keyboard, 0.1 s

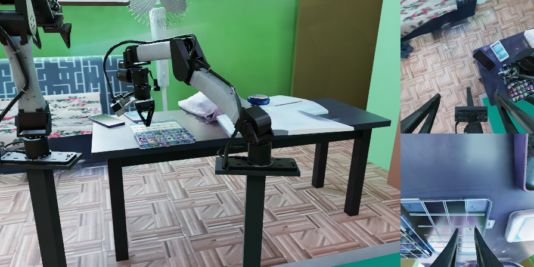R -194 372 1239, 9 100 2, -32 1 95, 25. L -486 97 1215, 5 89 45, 100 -3 -6, 92. Camera 393, 0 32 95, 100 0 0

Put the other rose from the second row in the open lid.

R> d12 r2 s9 j2 x4
